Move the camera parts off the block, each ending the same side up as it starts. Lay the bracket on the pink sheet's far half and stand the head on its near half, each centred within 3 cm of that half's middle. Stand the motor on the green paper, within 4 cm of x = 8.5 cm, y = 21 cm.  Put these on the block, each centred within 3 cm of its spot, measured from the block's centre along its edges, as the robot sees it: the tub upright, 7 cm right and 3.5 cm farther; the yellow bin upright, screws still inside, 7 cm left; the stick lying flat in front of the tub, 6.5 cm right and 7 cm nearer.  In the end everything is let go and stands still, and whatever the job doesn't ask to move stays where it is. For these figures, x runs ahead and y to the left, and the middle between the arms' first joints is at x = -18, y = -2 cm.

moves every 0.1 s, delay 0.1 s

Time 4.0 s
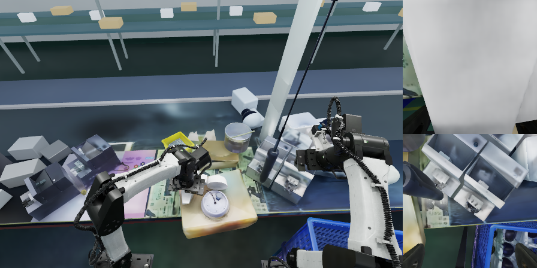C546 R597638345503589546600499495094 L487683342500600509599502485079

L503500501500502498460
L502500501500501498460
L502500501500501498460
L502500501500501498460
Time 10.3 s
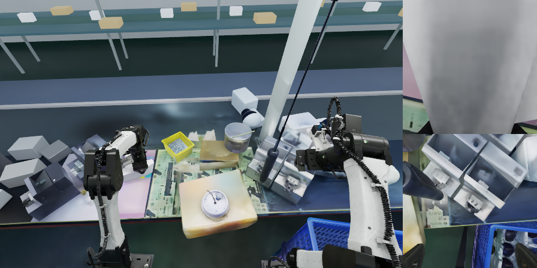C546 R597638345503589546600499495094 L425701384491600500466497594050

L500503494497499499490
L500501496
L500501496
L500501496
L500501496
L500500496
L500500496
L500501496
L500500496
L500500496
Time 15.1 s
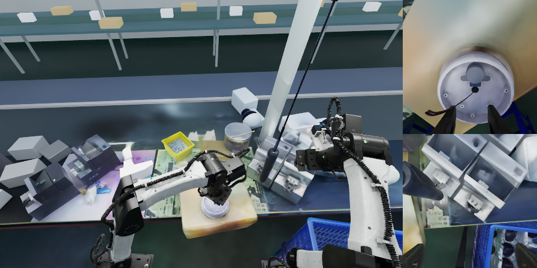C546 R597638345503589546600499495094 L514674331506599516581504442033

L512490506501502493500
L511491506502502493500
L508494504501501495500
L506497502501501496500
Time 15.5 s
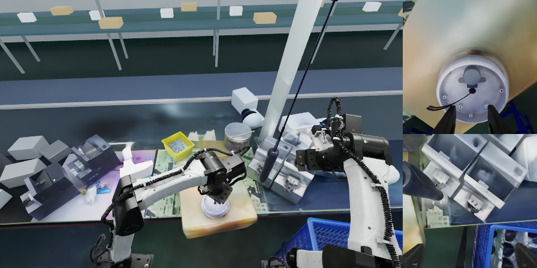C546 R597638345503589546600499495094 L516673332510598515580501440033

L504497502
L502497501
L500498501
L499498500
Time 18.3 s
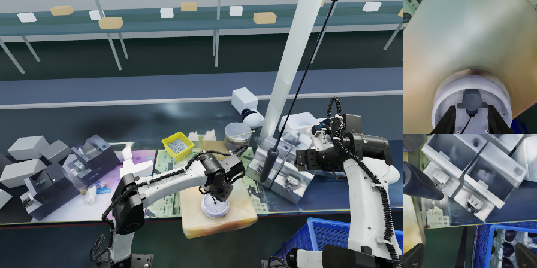C546 R597638345503589546600499495094 L519678336515597518581498442033

L503517502498500503500
L502515502498500503500
L501509501
L500502501
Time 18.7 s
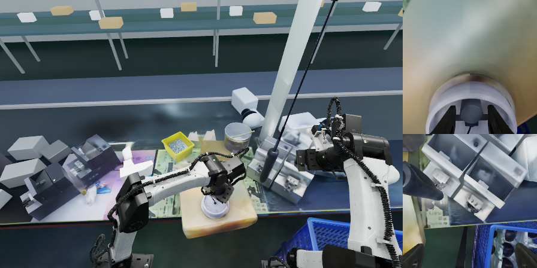C546 R597638345503589546600499495094 L519682337513598516581499442033

hold
hold
L501499502501500500495
L501498503501500500495
L501498502
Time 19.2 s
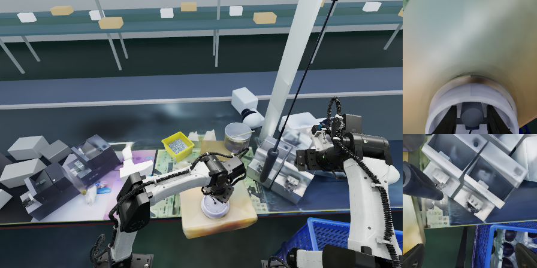C546 R597638345503589546600499495094 L519683337512598516581499442031

L501498502
L501498501500500500483
L501498501500500500483
L502498501500500500490
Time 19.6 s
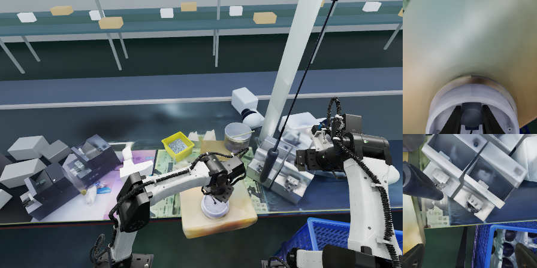C546 R597638345503589546600499495094 L519683337512598516581499442022

L502498501500500500491
L501498501500500500491
L499483498
L496467495
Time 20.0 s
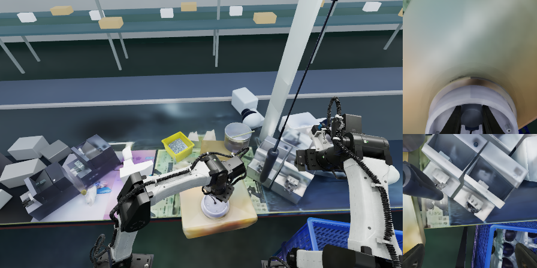C546 R597638345503589546600499495094 L520682337512598516581499442022

L494449491
L489440487
L486459485498500503490
L484481485497500505490
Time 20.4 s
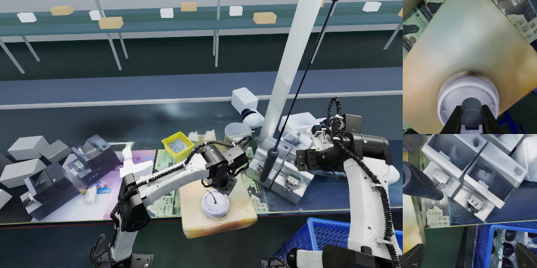C546 R597638345503589546600499495094 L521669338517597519581497442022

L484501486496500507490
L488503489497500506490
L492502491498500504490
L493501492498500503490
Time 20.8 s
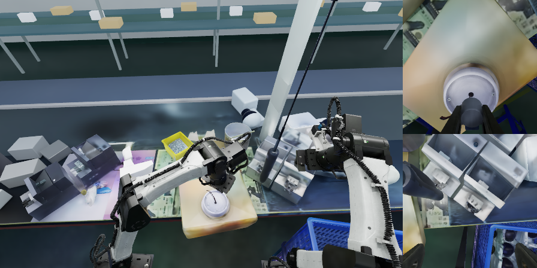C546 R597638345503589546600499495094 L519664337515597518581498442022

L494501493
L496500494
L498500496
L499499497
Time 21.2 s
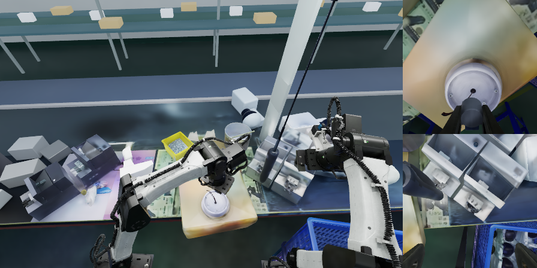C546 R597638345503589546600499495094 L518665336513598516581499442022

L499498498
L499498499
L500497499
L500496500
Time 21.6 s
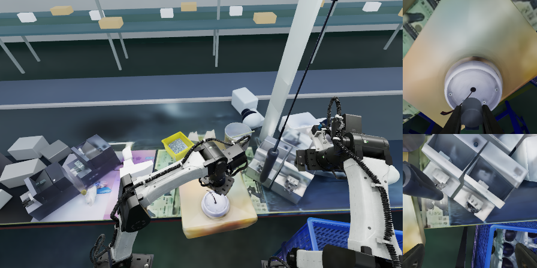C546 R597638345503589546600499495094 L517666335512598516581499442022

L500496500
L500496500
L500496500
L500497500
L500497500
L500497500
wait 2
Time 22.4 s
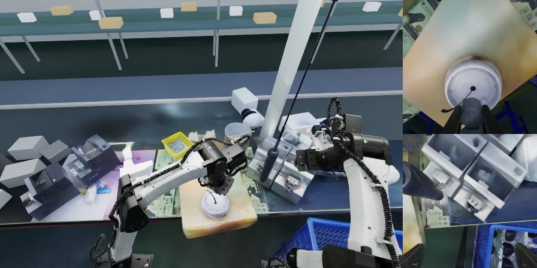C546 R597638345503589546600499495094 L517665335513598516582499442022

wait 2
L489500503500497500490
L477500505500495500490
L454499511501489500490
L440496518502485498490
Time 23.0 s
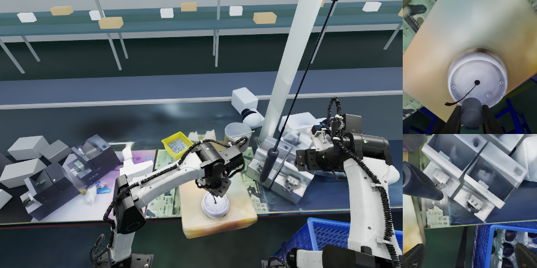C546 R597638345503589546600499495094 L512666333510599514582500443022

L430495525503481497490
L429496526503481496490
L430499525503481497490
L430501524503482498490
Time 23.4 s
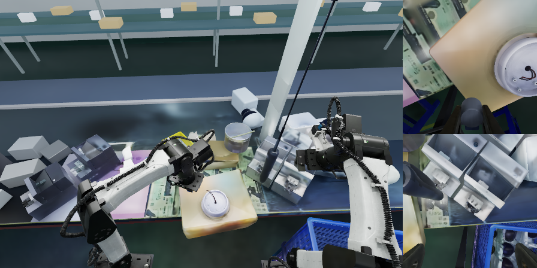C546 R597638345503589546600499495094 L487664338507598516592500461022

L431506524503484498490
L431511524502485499490
L437527522502486499490
L445540521502487499490
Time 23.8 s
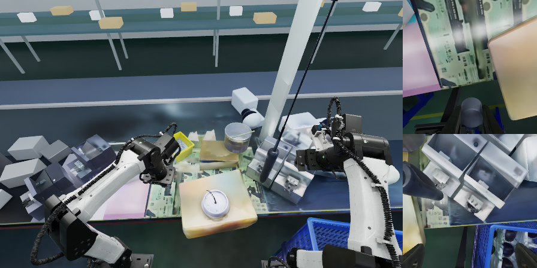C546 R597638345503589546600499495094 L462666343503598518599500484022

L466559517502488498490
L485568518504488498490
L500573519506489497490
L505573522508487497490
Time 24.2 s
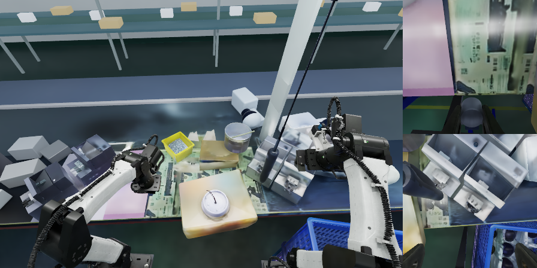C546 R597638345503589546600499495094 L448686342498599514600502499022

L507561524508490497490
L506551524508493497490
L505533524508496498490
L504523521507497498490
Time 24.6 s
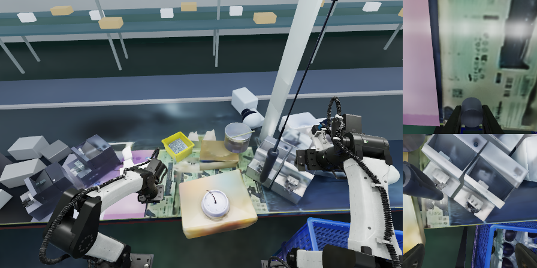C546 R597638345503589546600499495094 L448704343498599515600501507022

L503515516505498499490
L501511512503498500490
L500509508
L499509506
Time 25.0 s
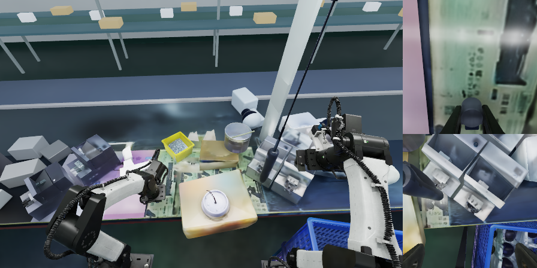C546 R597638345503589546600499495094 L450707346500598520600498508022

L498509505
L498508505
L498507504
L498503503
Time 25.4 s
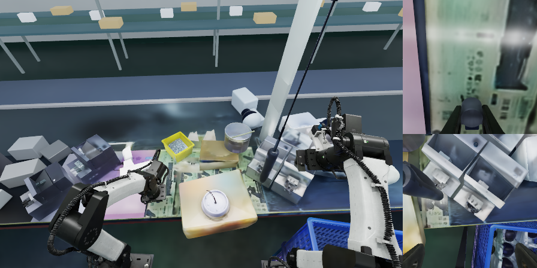C546 R597638345503589546600499495094 L450708347500598520600498508022

L498501503
L498500502
L498500500
hold
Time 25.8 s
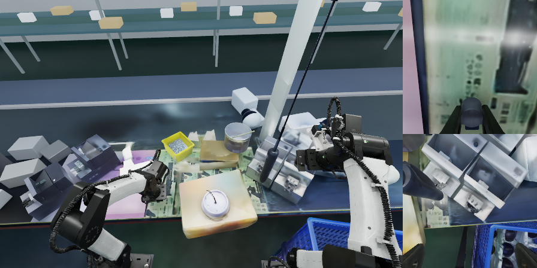C546 R597638345503589546600499495094 L450709348500598520600498509022

hold
hold
L499500499500500500514
L499500499500500500514
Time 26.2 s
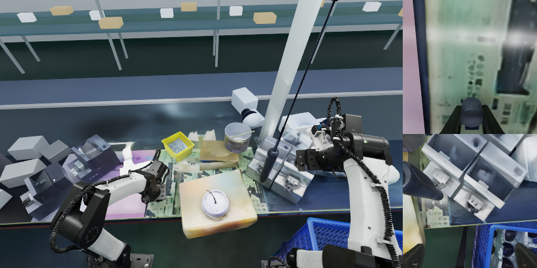C546 R597638345503589546600499495094 L450709348499598521600499509023

L500500499500500500511
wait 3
L500487498500504500500
L500474496501508499500
L500449493503515499500
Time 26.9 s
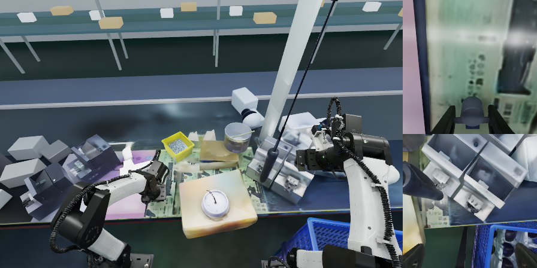C546 R597638345503589546600499495094 L450709348499598520600499509034

L502426491504522498500
L506412489504527497500
L508411482501530497500
L520422469497532499492
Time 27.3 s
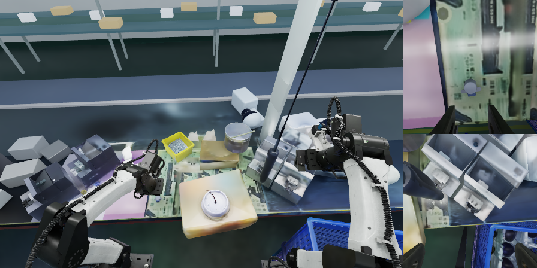C546 R597638345503589546600499495094 L450688348504595530600498491034

L532430461495533499492
L552447456496534499495
L564459455496533498500
L571476457497531498500
